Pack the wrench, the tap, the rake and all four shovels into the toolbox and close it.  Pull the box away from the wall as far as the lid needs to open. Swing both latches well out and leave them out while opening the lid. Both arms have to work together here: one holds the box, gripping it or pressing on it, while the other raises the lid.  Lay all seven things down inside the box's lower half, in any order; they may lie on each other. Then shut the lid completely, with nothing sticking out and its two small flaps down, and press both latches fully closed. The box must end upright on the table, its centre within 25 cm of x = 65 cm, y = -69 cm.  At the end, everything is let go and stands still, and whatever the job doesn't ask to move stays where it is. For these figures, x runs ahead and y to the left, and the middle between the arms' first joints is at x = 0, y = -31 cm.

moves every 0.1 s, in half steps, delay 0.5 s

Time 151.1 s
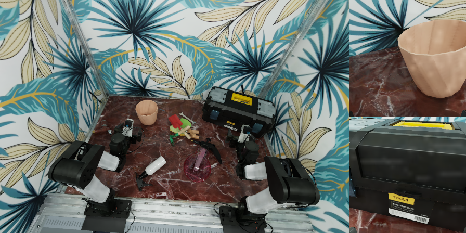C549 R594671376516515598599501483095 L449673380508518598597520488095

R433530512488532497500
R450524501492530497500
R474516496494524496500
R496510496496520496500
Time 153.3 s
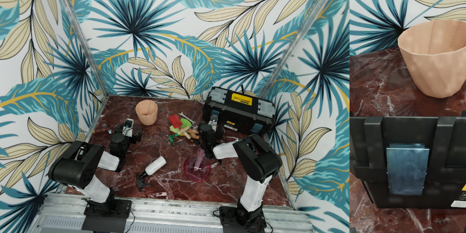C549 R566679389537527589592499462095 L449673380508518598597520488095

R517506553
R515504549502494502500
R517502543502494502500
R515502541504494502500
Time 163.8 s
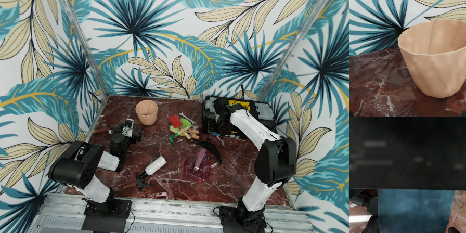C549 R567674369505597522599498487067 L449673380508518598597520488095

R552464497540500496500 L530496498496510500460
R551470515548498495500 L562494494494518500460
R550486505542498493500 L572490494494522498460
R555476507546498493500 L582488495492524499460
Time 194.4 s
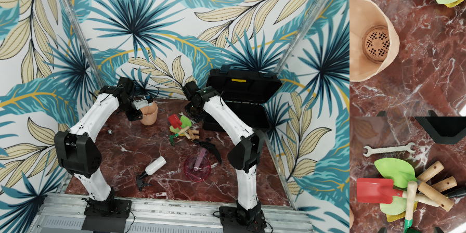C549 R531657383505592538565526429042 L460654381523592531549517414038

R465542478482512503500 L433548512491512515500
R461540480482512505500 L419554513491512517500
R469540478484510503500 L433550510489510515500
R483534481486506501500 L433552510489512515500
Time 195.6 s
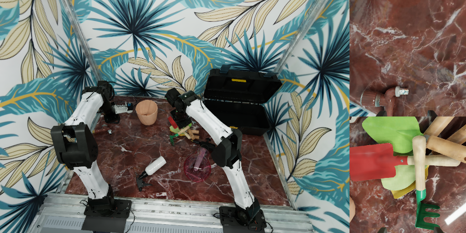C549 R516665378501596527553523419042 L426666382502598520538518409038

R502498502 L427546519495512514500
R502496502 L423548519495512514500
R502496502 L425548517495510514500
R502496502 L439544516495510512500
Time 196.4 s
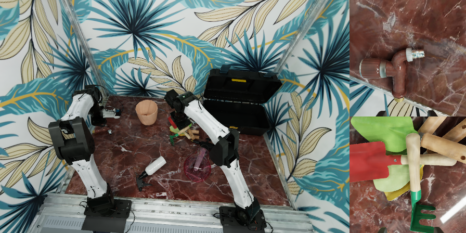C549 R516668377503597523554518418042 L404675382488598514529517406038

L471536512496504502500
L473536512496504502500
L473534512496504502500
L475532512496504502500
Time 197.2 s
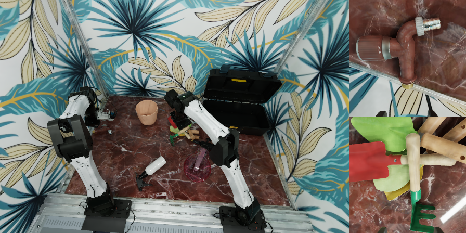C549 R516668377503597523554518418042 L395678383480597512525517405038

L491530509
L491530509
L492524506
L496514504
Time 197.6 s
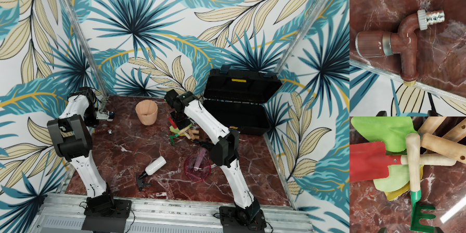C549 R516668377503597523554518418042 L394678384479597512524517404038

L500502504
L502498504
hold
hold
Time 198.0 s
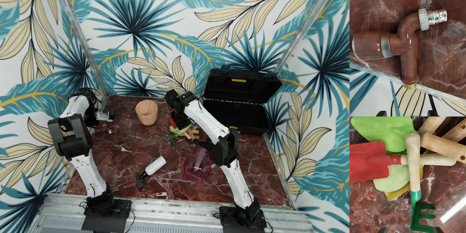C549 R516668377503597523554518418042 L393682384480597510524515404038

hold
hold
R506528504492494499500
R510558505484488495500
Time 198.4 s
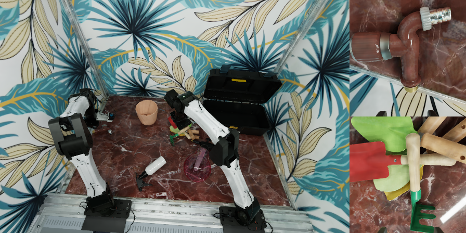C549 R516668377503597523554518418042 L392682385480597511523516404038

R508562503484488493500
R508588505482490493500
R504604504484490493500
R502606506486492495500
R497598508492492499500
R493580512496494502500
R495570512
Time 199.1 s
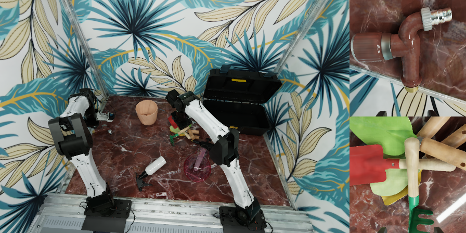C549 R518673379504598520556514419042 L392682385480597511523516404038

R493558512
R495556510
R496548504
R496536500
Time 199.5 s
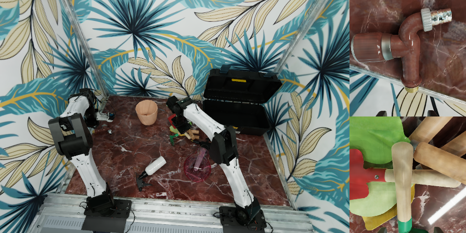C549 R519686378506599514559508420042 L393682385480597511523516404038

R498530498
R500530494494498498500
R501530492494498498460
R501530492492498497460
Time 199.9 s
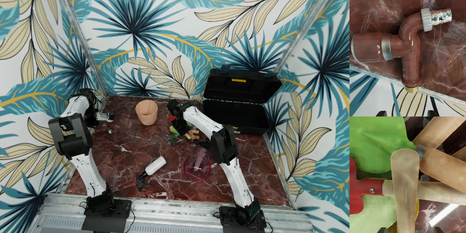C549 R519691380505599516559510420042 L393682385480597511523516404038

R501528492494498496480
R502524494494498496485
R502524494494498496485
R504524494494500496485
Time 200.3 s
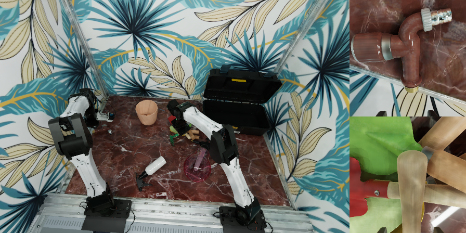C549 R518691381504598517559512420021 L393682385480597511523516404038

R504490494494500496490
R503458492
R503414492502504504490
R503372492511506511490
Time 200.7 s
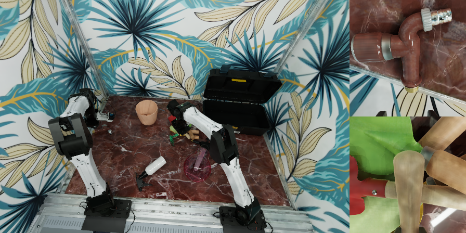C549 R518692381503599517560512421016 L393682385480597511523516404038

R524340502521514521490
R521348509523512521490
R535328520530518526490
R554366529525520522490
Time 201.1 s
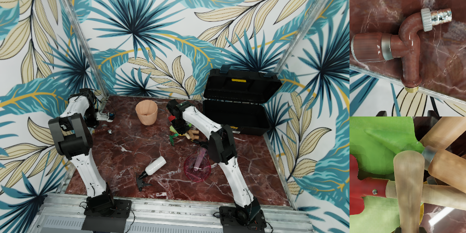C549 R518691381505599514560509420016 L393682385480597511523516404038

R570402534519520521490
R580426537517520519490
R558438532517514517490
R550436537521512519490
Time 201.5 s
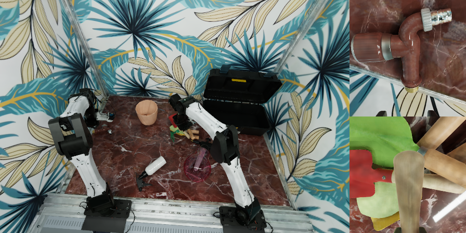C549 R521677383499598520556517419016 L393682385480597511523516404038

R551430541525510520490
R555426543525510520490
R549424541525510518490
R545424541525510516490
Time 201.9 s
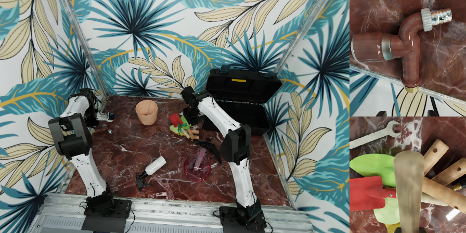C549 R535673387497598521545520413016 L393682385480597511523516404038

R534428532523506515490
R528430526523504513490
R523430523523504511490
R519428521521504511490
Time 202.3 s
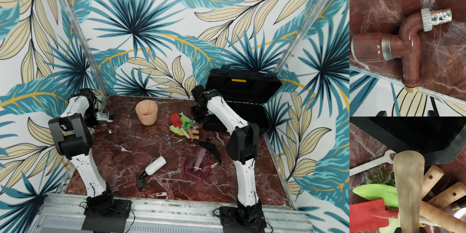C549 R544673392494597524537525411016 L393682385480597511523516404038

R517426521521504511490
R515426519521502509490
R511426519523502509490
R509426519523502509490
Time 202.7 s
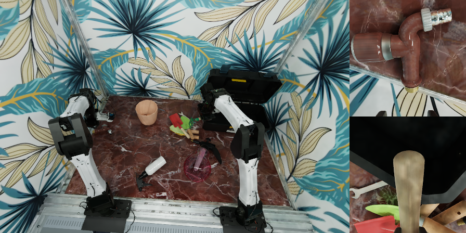C549 R550674396491596526533527410016 L393682385480597511523516404038

R511426519523502509490
R509426517520502507490
R505428514520502507490
R499428510520500507490
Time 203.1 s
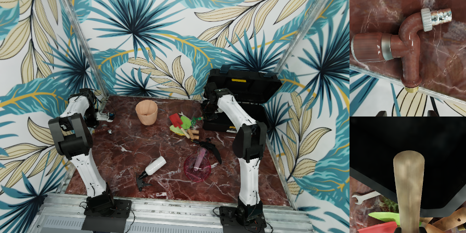C549 R553674397490596526530528409016 L393682385480597511523516404038

R497428510520500505490
R497428510520500505490
R499428508520500505490
R499432508518500505490
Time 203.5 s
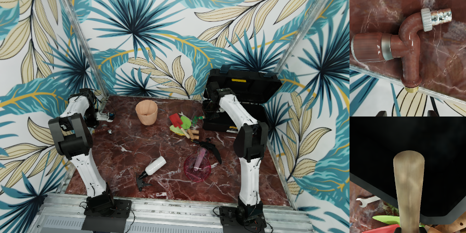C549 R555674399490596527529529409016 L393682385480597511523516404038

R498446506514500503490
R498470506508500501490
R498494506
R498506504
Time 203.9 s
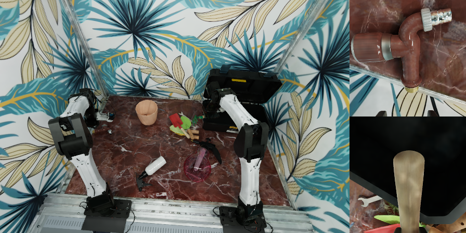C549 R555671399489595530529532410016 L393682385480597511523516404038

R498508502
R500508502
R500508502
R500508502
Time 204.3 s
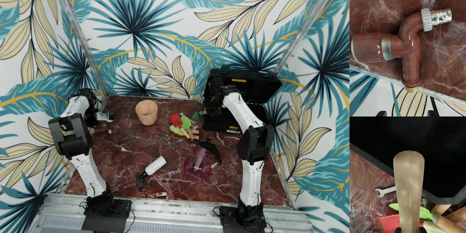C549 R555664400487592536528538412016 L393682385480597511523516404038

R500508502
R500506502
R500508502
R500508500
R502510500
R502510500
R527510514500506504490
R554508527502510506490
R577504539505514510490
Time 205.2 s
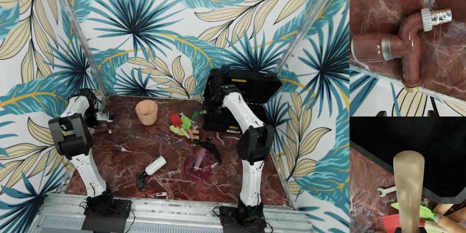C549 R555663400487592537528539412016 L393682385480597511523516404038

R564502532502510508490
R556498535505508510490
R554496535505508512490
R559496538507508514490
R548498531505508512490
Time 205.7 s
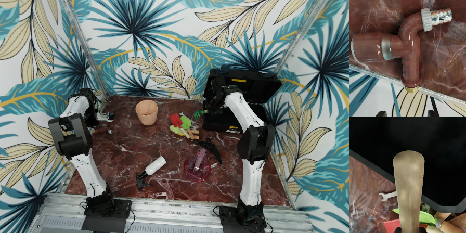C549 R562664403488592538523540411016 L393682385480597511523516404038

R550518527499510510490
R544534527495510512490
R546550527489510515490
R529542512489506513490
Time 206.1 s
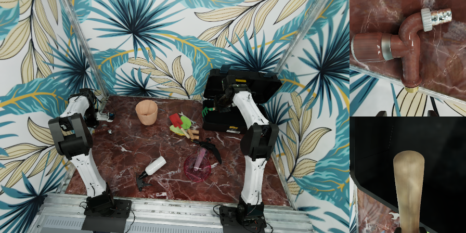C549 R573665409486590541515543411016 L393682385480597511523516404038

R516556499483506511490
R501564488477506509490
R495578490473506510490
R491568487475506510490
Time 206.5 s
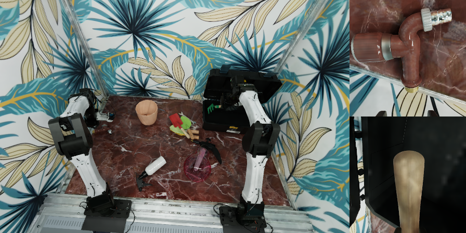C549 R583669416486589542507544410016 L393682385480597511523516404038

R491576479474506508490
R491574477476506507490
R493572482482504507490
R493580484486504507490
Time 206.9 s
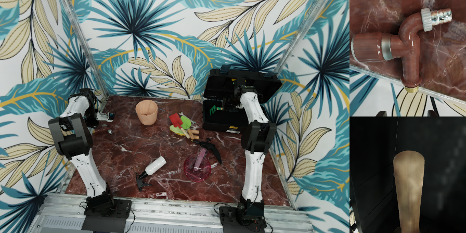C549 R587678418485592537503538407016 L393682385480597511523516404038

R493562486490502505521
R494534492494502504521
R494514494496502504517
R495510490
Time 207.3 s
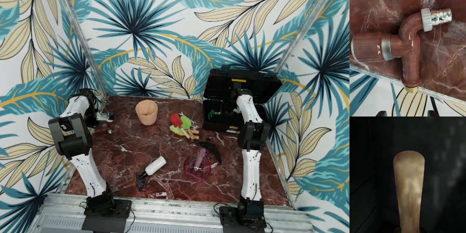C549 R587689417484595528500529404016 L393682385480597511523516404038

R495512490494502502500
R495512488494502502500
R499470482
R503428480496500502500
